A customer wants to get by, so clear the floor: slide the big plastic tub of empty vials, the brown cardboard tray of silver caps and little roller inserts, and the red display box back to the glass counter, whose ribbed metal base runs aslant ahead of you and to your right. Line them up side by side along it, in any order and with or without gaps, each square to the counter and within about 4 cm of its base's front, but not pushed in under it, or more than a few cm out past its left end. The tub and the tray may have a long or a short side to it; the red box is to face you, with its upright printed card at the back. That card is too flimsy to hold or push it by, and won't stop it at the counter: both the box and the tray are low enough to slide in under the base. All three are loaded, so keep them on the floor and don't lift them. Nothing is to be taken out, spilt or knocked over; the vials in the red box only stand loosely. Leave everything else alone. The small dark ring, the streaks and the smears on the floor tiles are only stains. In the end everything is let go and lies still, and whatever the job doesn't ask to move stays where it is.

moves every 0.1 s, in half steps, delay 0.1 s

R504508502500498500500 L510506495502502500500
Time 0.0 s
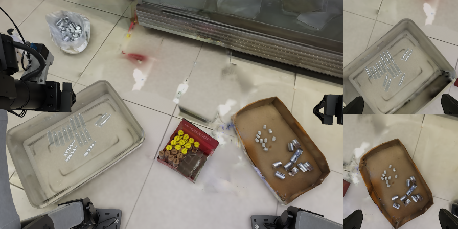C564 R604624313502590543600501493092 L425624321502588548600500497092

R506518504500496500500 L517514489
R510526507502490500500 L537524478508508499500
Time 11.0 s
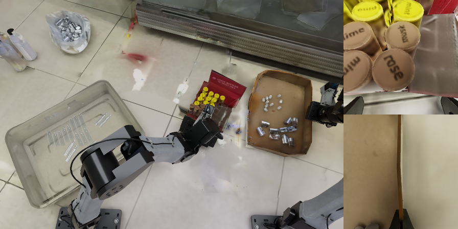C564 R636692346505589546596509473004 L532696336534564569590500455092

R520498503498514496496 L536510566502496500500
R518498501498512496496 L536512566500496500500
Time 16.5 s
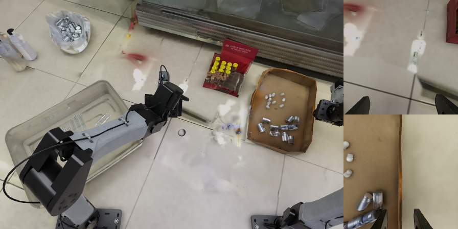C564 R636679338511592537595502468033 L493673349511569572599494491078

R485434515516496505518 L451474459495498490494
R483434515516496505518 L443482451493498490494
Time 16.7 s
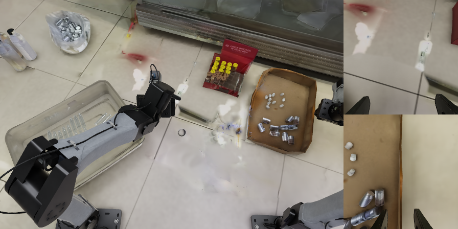C564 R636677337511592538595502468037 L488670348510568572599492494077

R479430513516496503509 L424482445491496491500
R483436517518496503500 L451480457495498490500
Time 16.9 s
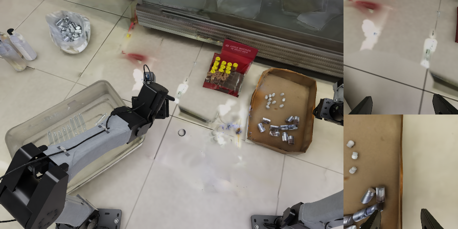C564 R636675337510592537595502468049 L483669345509570571600491496073

R483436517518496503523 L455482459495498490493
R479436515516496503523 L445490451492498493493
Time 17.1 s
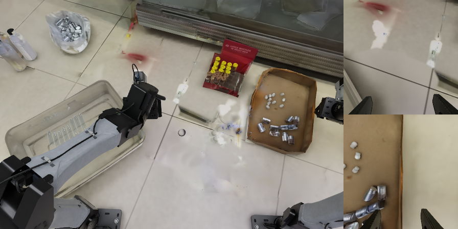C564 R636673336511592537595502468055 L478666344508569572599489499071

R475432514516494503512 L426490445490496493500
R477436517518494503500 L453486457495500490500
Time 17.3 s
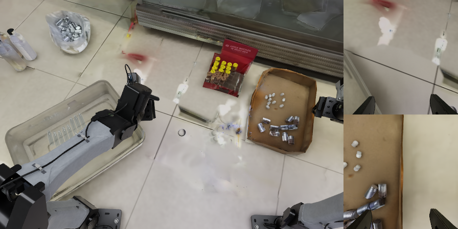C564 R635671336510592537595502468071 L472665341506571571599489502066

R475436518518494503515 L457488457495502490494
R471438516516494505515 L449496451492502493494
